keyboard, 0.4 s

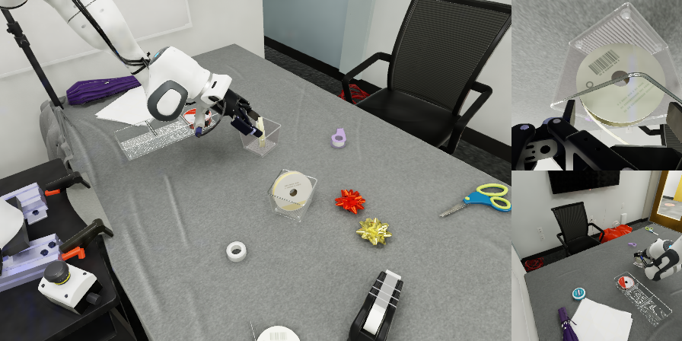R -18 555 788, 70 71 5, -7 0 100, 87. Camera 632, -4 68 73, 100 5 0

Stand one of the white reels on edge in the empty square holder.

> a4 r16
